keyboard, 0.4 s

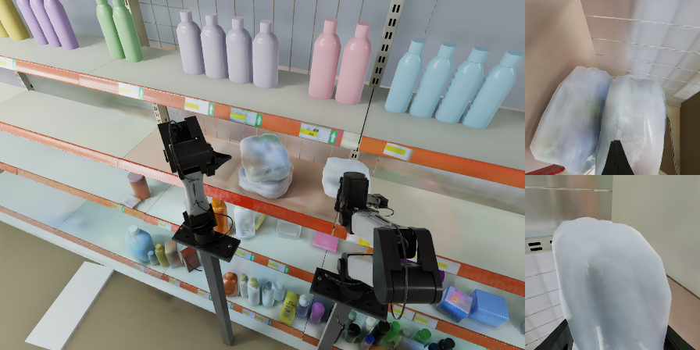R 281 709 672, 20 45 87, -11 89 -44, 63. L -122 691 812, 85 23 47, 15 -97 21, 0. Camera 811, 0 69 72, 100 0 0

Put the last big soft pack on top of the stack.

R> a21 r38 s26 i1 q2 x26 L> a2 r10 s2 k1 j1
